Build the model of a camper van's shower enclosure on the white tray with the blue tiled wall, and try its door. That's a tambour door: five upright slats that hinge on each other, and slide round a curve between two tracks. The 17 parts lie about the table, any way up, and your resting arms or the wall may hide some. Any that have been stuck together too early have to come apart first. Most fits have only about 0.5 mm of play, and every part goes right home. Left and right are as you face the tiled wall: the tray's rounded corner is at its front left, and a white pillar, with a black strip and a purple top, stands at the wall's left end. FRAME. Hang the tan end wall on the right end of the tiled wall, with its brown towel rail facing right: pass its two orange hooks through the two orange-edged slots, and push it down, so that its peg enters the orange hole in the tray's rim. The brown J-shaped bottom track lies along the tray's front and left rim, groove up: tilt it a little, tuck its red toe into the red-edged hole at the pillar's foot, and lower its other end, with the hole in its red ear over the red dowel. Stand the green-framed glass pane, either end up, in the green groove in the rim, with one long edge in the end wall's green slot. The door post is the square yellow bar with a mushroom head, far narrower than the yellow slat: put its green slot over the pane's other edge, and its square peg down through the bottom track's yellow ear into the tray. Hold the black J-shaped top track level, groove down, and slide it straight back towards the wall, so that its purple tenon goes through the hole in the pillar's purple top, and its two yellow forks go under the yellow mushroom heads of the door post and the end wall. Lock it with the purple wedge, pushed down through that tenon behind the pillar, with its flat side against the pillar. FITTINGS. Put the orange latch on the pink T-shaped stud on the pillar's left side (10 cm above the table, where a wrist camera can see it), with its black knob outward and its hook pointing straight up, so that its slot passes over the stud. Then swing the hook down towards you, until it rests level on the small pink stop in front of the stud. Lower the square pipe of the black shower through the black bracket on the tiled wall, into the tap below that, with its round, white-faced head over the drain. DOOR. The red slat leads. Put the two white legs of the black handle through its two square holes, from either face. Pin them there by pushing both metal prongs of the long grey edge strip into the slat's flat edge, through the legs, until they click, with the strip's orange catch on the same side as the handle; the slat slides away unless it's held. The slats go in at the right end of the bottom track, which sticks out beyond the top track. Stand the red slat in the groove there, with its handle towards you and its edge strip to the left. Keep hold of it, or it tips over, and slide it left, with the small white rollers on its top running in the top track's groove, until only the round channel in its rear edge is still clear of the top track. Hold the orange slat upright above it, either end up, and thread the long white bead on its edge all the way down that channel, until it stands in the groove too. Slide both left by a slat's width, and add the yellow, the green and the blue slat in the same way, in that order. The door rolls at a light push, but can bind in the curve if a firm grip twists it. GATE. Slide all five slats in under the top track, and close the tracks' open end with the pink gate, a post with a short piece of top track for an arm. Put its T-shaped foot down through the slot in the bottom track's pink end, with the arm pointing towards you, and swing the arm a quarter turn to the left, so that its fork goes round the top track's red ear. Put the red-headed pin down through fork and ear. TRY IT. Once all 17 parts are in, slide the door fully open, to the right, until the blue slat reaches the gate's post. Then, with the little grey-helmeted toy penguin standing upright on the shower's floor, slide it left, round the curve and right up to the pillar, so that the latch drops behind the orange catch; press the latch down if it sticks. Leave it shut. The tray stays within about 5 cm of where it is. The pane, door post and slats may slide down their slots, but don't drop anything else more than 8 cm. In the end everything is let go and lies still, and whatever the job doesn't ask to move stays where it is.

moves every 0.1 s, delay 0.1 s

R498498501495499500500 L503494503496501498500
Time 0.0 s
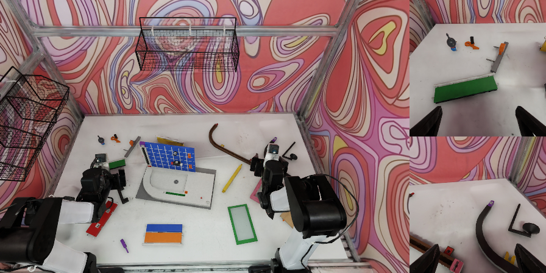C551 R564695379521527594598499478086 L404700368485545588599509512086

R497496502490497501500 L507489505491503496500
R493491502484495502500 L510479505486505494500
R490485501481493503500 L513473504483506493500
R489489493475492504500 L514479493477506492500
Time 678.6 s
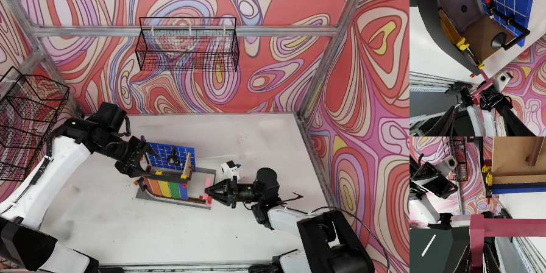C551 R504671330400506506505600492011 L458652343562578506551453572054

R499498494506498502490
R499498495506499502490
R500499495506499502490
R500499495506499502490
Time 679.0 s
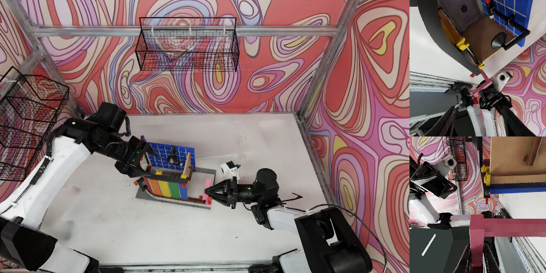C551 R504672330400505506504600494011 L458652343562578506551453572054

R499499496505499502490
R499497498504499501490
R500497499503499501490
R500497500
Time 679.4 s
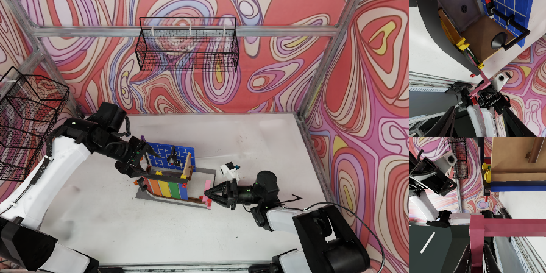C551 R504671329400504505503600497011 L458652343562578506551453572054

R500497500
hold
hold
hold
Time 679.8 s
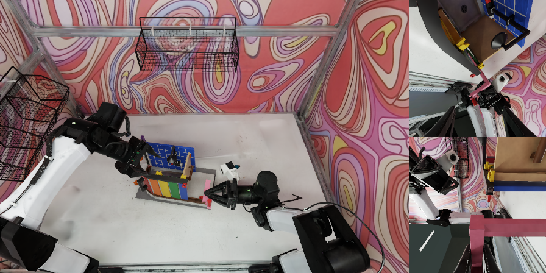C551 R504671329400503505503600498011 L458652343562578506551453572054

R500502501
R500504501500501499490
R500504501
R500504501
R500503501
R500504500
R500503500
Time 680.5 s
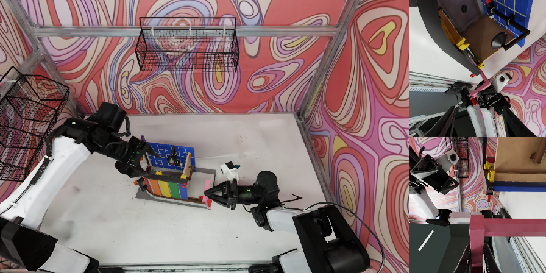C551 R504671329400503505503600499011 L458652343562578506551453572054

R500502500
hold
hold
hold
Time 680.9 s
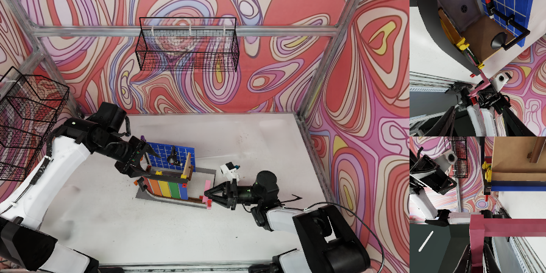C551 R504672329400504505504600498011 L458652343562578506551453572054

hold
hold
hold
R500499501
hold
hold
hold
hold
hold
R499499502
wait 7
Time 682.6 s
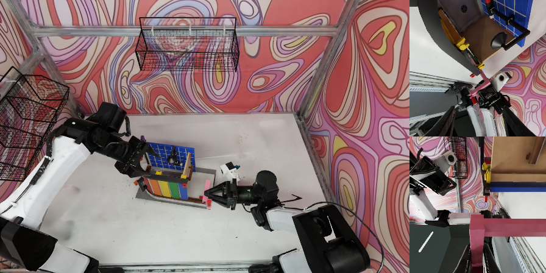C551 R504672329400504505504600498011 L458652343562578506551453572054

hold
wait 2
R500501500
R500503499
R501505499
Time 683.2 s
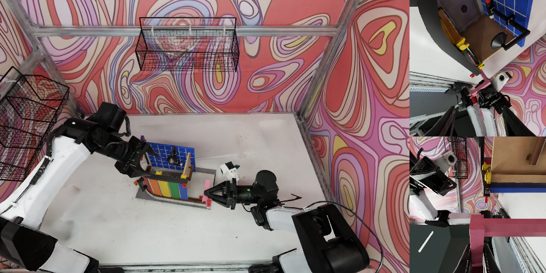C551 R504672330400504505504600499011 L458652343562578506551453572054

R501506499
R501506498
R501506497
R501506497
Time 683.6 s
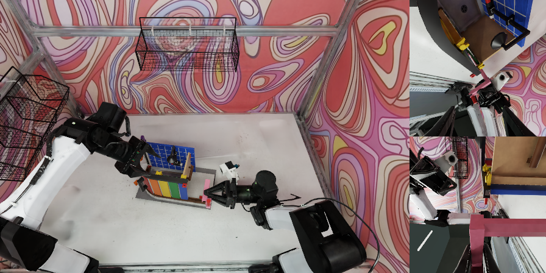C551 R503672330400503505503600500011 L458652343562578506551453572054

R501506497
R501506497
R502506497
R502506497
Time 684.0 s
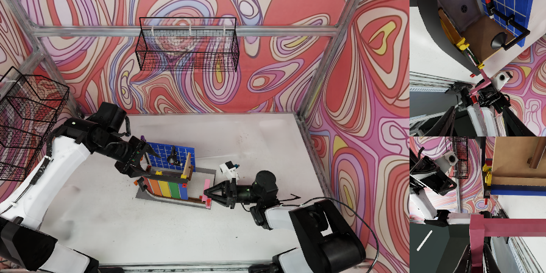C551 R503672330400503505503600501011 L458652343562578506551453572054

R501505497
R501505498
R501505498497500499490
R501505498497500499490
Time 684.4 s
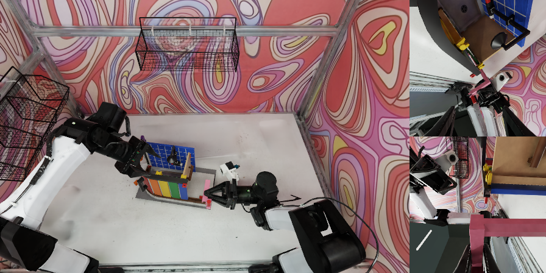C551 R504672329400503505503600502011 L458652343562578506551453572054

R501505499497500499490
R500504499496500499490
R501504499496500499490
R500504499496500499490
R500504499496500499490
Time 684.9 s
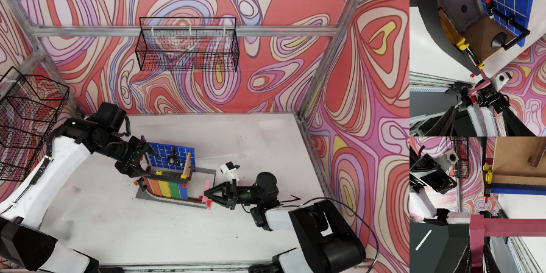C551 R504673329400503505503600502011 L458652343562578506551453572054

R500504500497500499490
R500503500
R500503500
R500503500
R500503500
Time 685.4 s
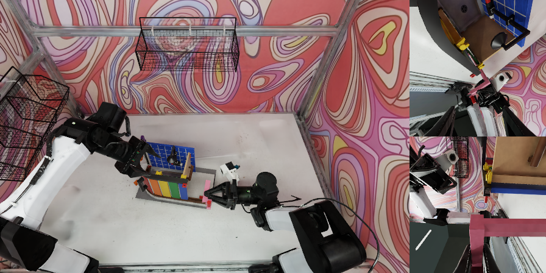C551 R504673329400503505503600502011 L458652343562578506551453572054

R500503500
R500503500
R500503500
R500503500
R500503500
R500503500
R500500500
R500498499
R500496499
R500494499
R500494499
R499494499
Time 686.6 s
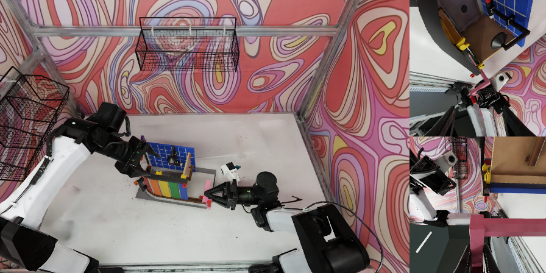C551 R504672329400504506504600500011 L458652343562578506551453572054

R499495499
R499495500
R499495500
R499495500
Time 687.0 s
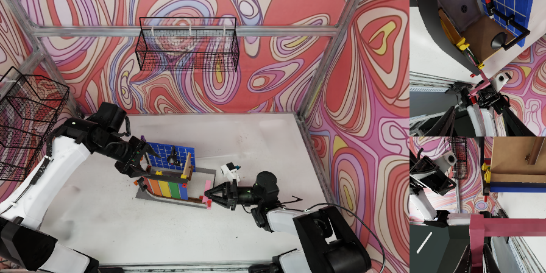C551 R504672329400504506504600499011 L458652343562578506551453572054

R499495500
R499495500
R499495500
R499495499
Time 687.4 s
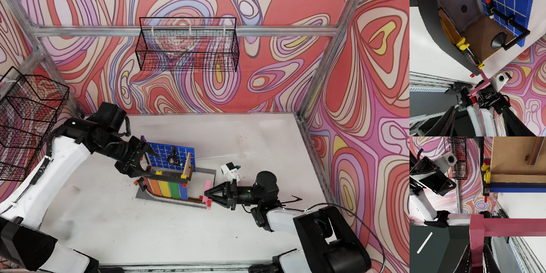C551 R504672329400505506504600498011 L458652343562578506551453572054

R500496499
R500496499
R500497499
R500497499
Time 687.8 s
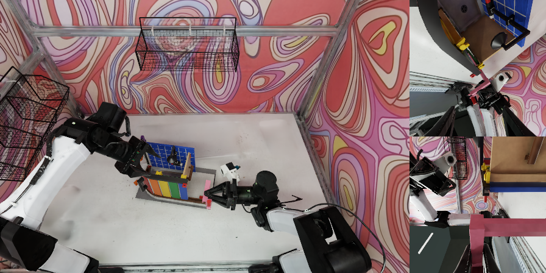C551 R504672329400505506504600497011 L458652343562578506551453572054

R500497499
R500497499
R500497499
R500497500
R500497500
R500498500
R500498501
R500498501
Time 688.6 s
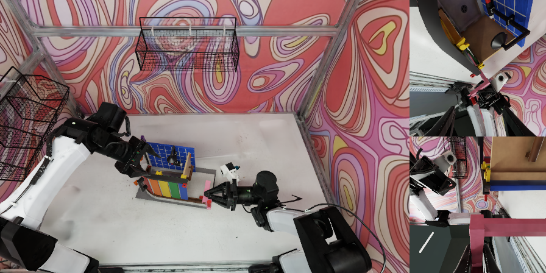C551 R504672329400504505504600497011 L458652343562578506551453572054

R500498501
R500498502
R501499503
R501500503
R501501504
R501501504
R502502504
R502503505
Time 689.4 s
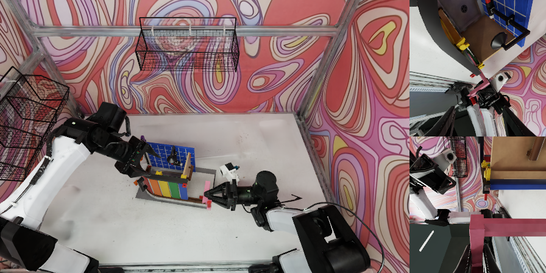C551 R504672328400504504504600498011 L458652343562578506551453572054

R501503504
R501504504
R501505505
R502506506
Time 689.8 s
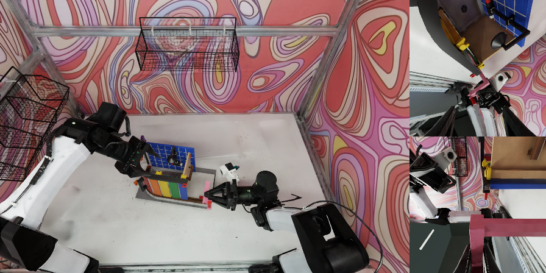C551 R504672328400504503504600498011 L458652343562578506551453572054

R501506506501503500490
R501505506501504500490
R501505506500504499490
R501505506501504499490
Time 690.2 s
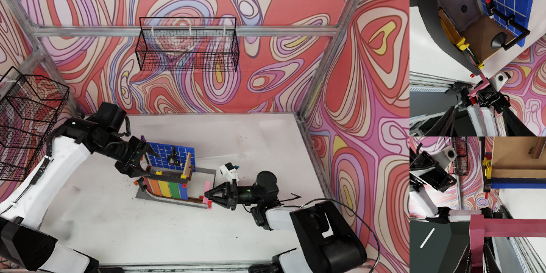C551 R504672328400503502503600498011 L458652343562578506551453572054

R501506506500504499490
R501505506500504499490
R501505506500504499490
R501505505500504499490
R501505505500504499490
R500505505500504499490
R500505505500504499490
R500505505500504499490
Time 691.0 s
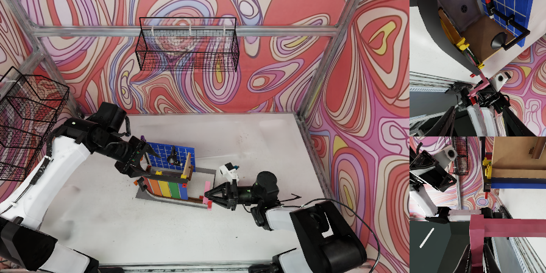C551 R504672328400503502503600499011 L458652343562578506551453572054

R501505506500504499490
R501504506499504499490
R501504507499504499490
R500503507499504499490
R500503507499503499490
R500502507499503499490
R500501508499503499490
R500502508499503499490
R500502508499503499490
R500502507499503499490
R500501507499503499490
R500502507499503499490
R500502507499503499490
R500502507499503499490
R500502507499503499490
R500502507499503499490
R500501507499503499490
R500501507499503499490
R500502507499503499490
R500502507499503499490
R500501508499503499490
R500501508499503499490
R499501508499503499490
R498501507
R498501507
R499501508
R499501509499503499490
R499500509499503499490
R499501508499503499490
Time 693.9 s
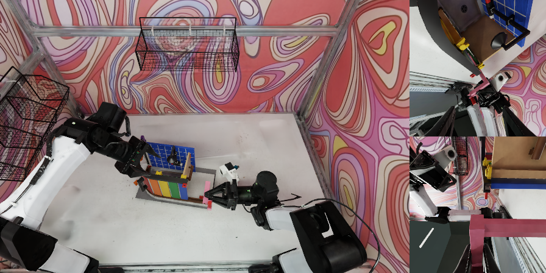C551 R504672328400503502503600499011 L458652343562578506551453572054

R499501508500503500490
R499501508500503500490
R500501508500503500490
R500501508500503499490
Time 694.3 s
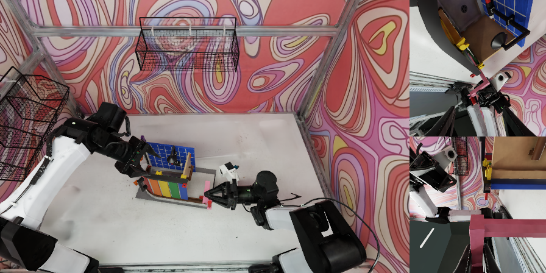C551 R504672329400503502503600499011 L458652343562578506551453572054

R500501507500503499490
R499501507500503499490
R499500505
R499496503
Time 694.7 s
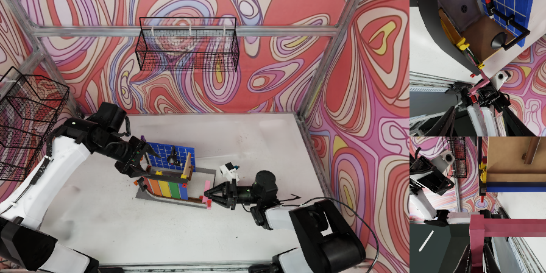C551 R504674330400505504505600497011 L458652343562578506551453572054

R500494501
R500494501
R500494500
R500494500
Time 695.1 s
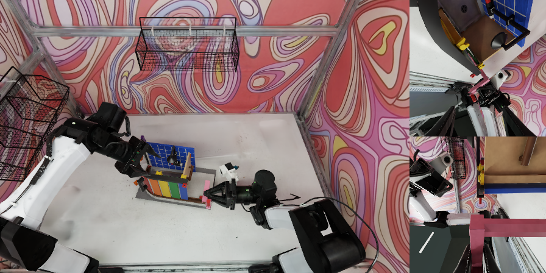C551 R503674330400505505505600496011 L458652343562578506551453572054

R500494500
R500494500503500501490
R500495500
R500495500
R500496500
R500496500
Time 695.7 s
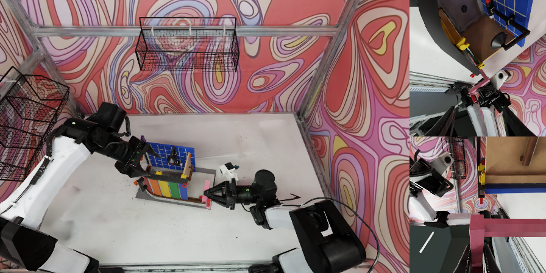C551 R503674330400505505505600496011 L458652343562578506551453572054

R500496500
R500497500
R500497500
R500498500
R500498500
R501499501
R501501501
R502503501501501501490
R502505500
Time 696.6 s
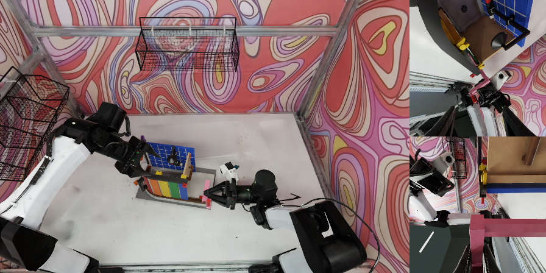C551 R504673330400504504504600496011 L458652343562578506551453572054

R501507500
R501509499
R501510499
R501512499
